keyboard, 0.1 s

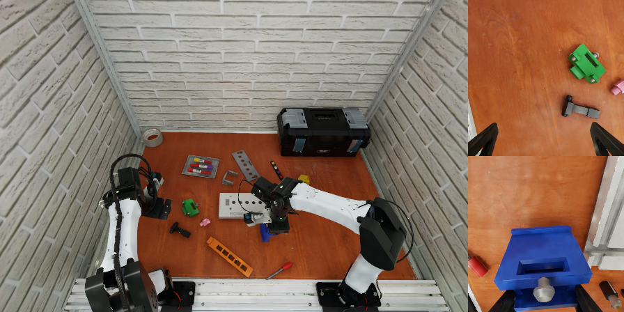R 153 812 323, 1 100 -1, -5 1 100, 53. L -276 761 369, 6 93 36, 98 0 -18, 94. Camera 895, 1 78 62, 100 -1 0

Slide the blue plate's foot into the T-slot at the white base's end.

R> f2 w1 l1 x42
